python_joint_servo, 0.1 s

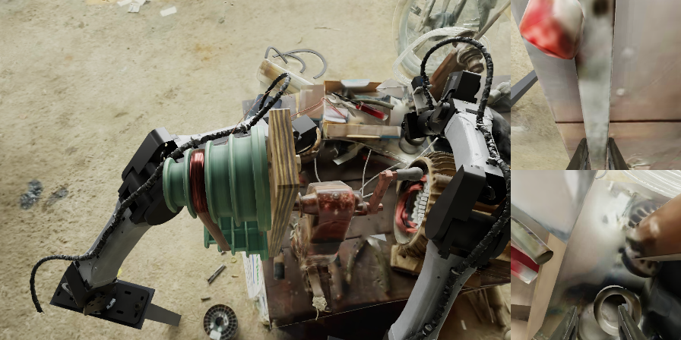R joints -6 139 118 -37 -11 -28, 594 -329 58, 53 13 -84, 39 -91 11, 38. L joints -41 137 114 -71 6 -62, 323 -4 21, -13 -4 -99, 36 -93 -1, 21. Camera -10 -48 790, 45 11 -89, 24 -97 0
right.servo_j([-0.099, 2.428, 2.053, -0.651, -0.185, -0.483])
right.gripper.move(0.038)
left.servo_j([-0.715, 2.386, 1.984, -1.243, 0.111, -1.076])
left.gripper.move(0.021)

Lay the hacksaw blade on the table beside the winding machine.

right.servo_j([-0.096, 2.464, 2.043, -0.613, -0.148, -0.432])
left.servo_j([-0.715, 2.374, 1.973, -1.227, 0.107, -1.077])
left.gripper.move(0.042)
